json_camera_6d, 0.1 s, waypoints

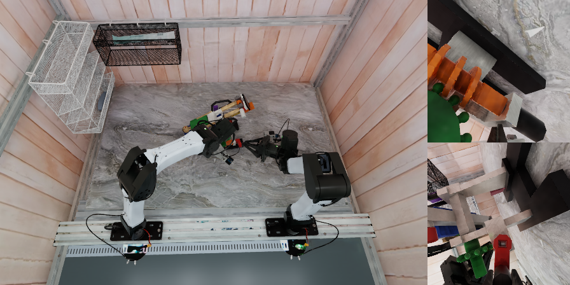R 145 6 993, -87 -25 43, 10 77 63, 15. L -20 4 981, -6 -1 100, -65 76 -3, 0. Camera 966, -1 -49 -87
{"right": {"position": [0.145, 0.006, 0.993], "rotation": [0.489, -0.588, 0.645, 0.096, 0.771, 0.630], "gripper": 0.015}, "left": {"position": [-0.020, 0.004, 0.981], "rotation": [0.759, 0.649, 0.052, -0.648, 0.761, -0.032], "gripper": 0.000}}

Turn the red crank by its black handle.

{"right": {"position": [0.145, -0.026, 0.965], "rotation": [0.479, -0.648, 0.592, 0.084, 0.705, 0.704], "gripper": 0.010}, "left": {"position": [-0.023, 0.017, 0.992], "rotation": [0.749, 0.662, 0.030, -0.658, 0.749, -0.077], "gripper": 0.000}}
